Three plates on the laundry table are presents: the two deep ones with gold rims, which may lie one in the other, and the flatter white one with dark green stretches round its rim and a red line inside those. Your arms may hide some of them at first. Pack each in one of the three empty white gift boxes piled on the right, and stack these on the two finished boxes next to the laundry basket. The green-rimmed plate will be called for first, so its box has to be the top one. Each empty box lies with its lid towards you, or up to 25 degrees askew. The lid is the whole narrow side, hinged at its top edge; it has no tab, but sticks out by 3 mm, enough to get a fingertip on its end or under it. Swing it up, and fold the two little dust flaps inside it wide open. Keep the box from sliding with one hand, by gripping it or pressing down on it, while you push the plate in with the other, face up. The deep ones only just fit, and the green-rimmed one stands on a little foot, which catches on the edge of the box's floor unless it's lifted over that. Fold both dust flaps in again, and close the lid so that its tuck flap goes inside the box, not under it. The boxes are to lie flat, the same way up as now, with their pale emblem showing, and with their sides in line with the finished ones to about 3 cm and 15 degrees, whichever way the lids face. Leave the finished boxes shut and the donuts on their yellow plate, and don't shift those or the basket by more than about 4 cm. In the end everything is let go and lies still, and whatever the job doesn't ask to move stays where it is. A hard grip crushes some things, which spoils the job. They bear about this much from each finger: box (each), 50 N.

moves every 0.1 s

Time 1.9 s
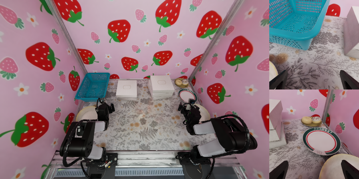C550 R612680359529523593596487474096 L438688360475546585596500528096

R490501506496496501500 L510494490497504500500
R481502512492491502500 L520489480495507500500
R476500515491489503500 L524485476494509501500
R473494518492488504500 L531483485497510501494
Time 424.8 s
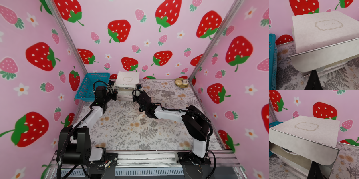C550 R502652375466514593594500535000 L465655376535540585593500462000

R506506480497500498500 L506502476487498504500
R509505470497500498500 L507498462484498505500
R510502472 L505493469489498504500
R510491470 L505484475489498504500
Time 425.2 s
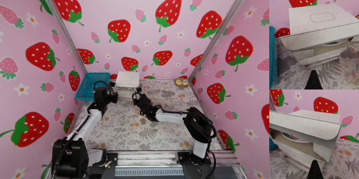C550 R503656370466517592594498535000 L467654368532548582593499463000

R512488469 L507480480488498505500
R514491464 L511471478487498505500
R511493472 L508477482490498504500
R511493472 L508478488489498504500
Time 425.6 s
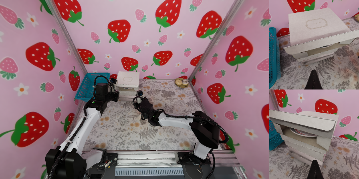C550 R504653360465516592593498536000 L470643363529554579594501465000

R513494471 L510480495486497504500
R516494465499501501500 L515472500485497505500
R512493472 L512483500487498504500
R511494483 L511496508485497505500
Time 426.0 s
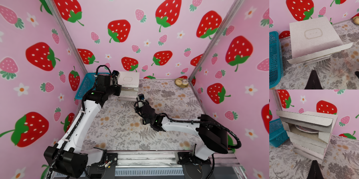C550 R505651352464515592593499537000 L474630364527559576594501466000

R509499493 L512506517482497505500
R509504495 L517503526482497505500
R509504495 L513505517486498504500
R508504496 L507511512488498504500
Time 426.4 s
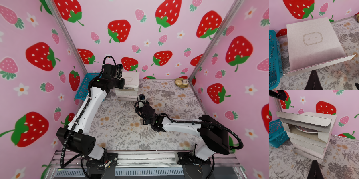C550 R506651351465516592593499536000 L478628373524568570595500468000

R507502496 L503515510489498504500
R504500498 L505515516491499504500
R503501498 L505516515491499503500
R501503499 L505515512492500503500
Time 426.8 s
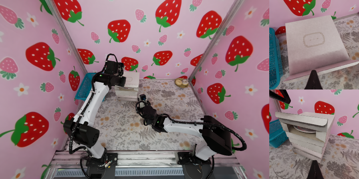C550 R508651351465516592594500535000 L479630377521572566595500469000

R500503499 L504512509493500502500
R500502500 L504510508494500502500
L504511507495500502500
L504512508495500502500
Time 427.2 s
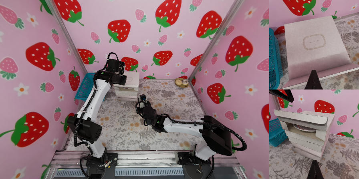C550 R508651351466517592594499535000 L480631380521573565595500470000

L503512508494500502500
L503510507495500502500
L503510504495500502500
L503510500495500502500
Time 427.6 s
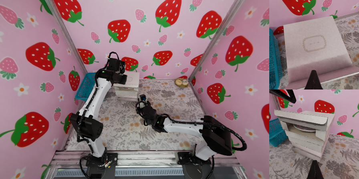C550 R508651351466517592594499535000 L480631382521574564595500470000

L503509500496500502500
L503509501496500502500
L502510501496500502500
L502509501496500501500
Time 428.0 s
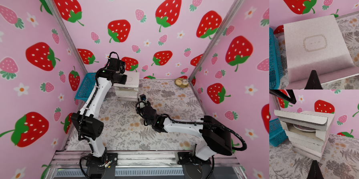C550 R508651351466517592594499535000 L480632382519576562595500470000

L502507499
L502502499
L502499499
L501498500
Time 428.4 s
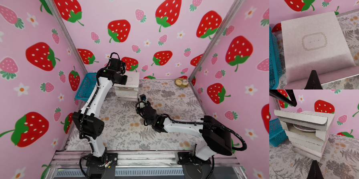C550 R508651351466517592594499535000 L480634382519577561595500470000

hold
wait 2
R497492502499494498500 L502507498501500500500
R496483505497488496500 L504515495502500500500
R496471508497486497500 L503520483
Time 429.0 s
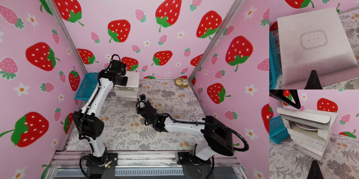C550 R508651351461520590592498540000 L481638381519578560595500470000

R498457512499486499500 L501513473503500499500
R496451514500486501500 L498506472510500497500
R495453514500485501500 L498505480517500495500
R497460519500485500500 L499499489526500492500
